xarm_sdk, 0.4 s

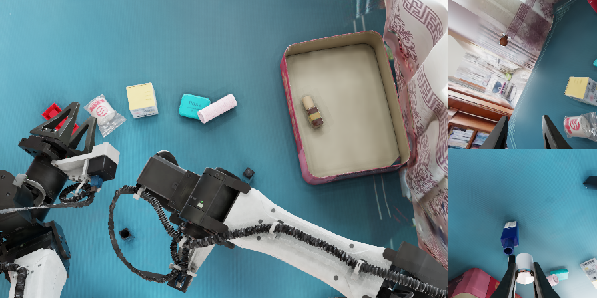R 169 36 122, 5 4 -100, 46 89 6, 19. L 332 223 175, 88 -46 -14, -35 -42 -84, 37. Camera 60 19 1058, 23 -1 -97, -6 -100 0
right.set_servo_cartesian([169.1, 36.1, 122.4, 176.7, 1.5, 152.8])
right.set_gripper_position(168)
left.set_servo_cartesian([331.8, 222.6, 174.8, -99.2, -32.1, -112.7])
left.set_gripper_position(337)

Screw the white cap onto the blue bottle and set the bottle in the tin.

right.set_servo_cartesian([162.5, 18.7, 125.3, 180.1, 2.5, 152.8])
right.set_gripper_position(51)
left.set_servo_cartesian([331.8, 222.5, 174.9, -99.2, -32.1, -112.7])
left.set_gripper_position(338)
